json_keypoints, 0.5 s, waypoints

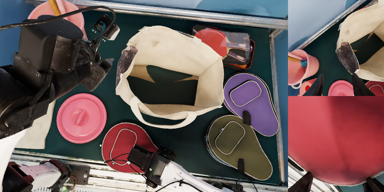R 76 -83 22, -4 -16 -99, 95 -30 1, 81. L 346 130 394, 68 -24 -70, -54 -80 -25, 49. Camera 150 7 803, 25 2 -97, 11 -99 1
{"right": {"points": [81.6, -64.1, 140.3, 28.0, -68.3, 21.6, 124.8, -98.7, 22.4]}, "left": {"points": [264.5, 159.0, 477.1, 326.9, 102.6, 384.8, 364.6, 157.9, 402.4]}}

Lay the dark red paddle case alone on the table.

{"right": {"points": [78.4, -73.4, 133.7, 14.7, -83.4, 16.8, 126.8, -117.6, 17.3]}, "left": {"points": [267.2, 157.4, 473.0, 327.9, 101.1, 379.3, 366.2, 156.9, 396.6]}}
